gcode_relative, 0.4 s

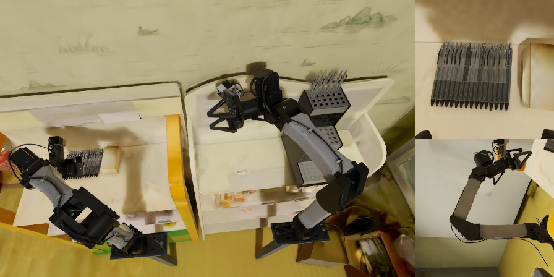R 276 7 400, -17 98 -12, 16 -9 -98, 85. L 285 551 167, 61 8 -79, 8 -100 -4, 91. Camera -139 44 976, 52 -3 -85, -8 -100 -2

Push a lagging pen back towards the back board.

T1 G91 G1 X0.0 Y0.0 Z0.0 A0.0 B0.0 C0.0 S84.3
T2 G91 G1 X-24.9 Y30.8 Z20.2 A-0.3 B0.5 C0.5 S91.8
